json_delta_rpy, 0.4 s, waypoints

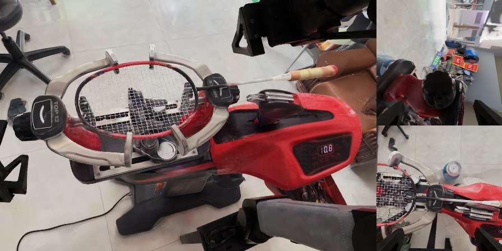R 278 -271 1232, 45 0 -89, 3 -100 1, 92. L 295 182 1039, 86 -40 -32, 32 -6 94, 92. Camera 47 -6 1479, 39 -30 -87, -34 -92 17

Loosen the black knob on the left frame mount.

{"left": {"position": {"x": 5.1, "y": -2.0, "z": 7.8}, "rotation": {"roll": -2.9, "pitch": -3.5, "yaw": 1.8}}}
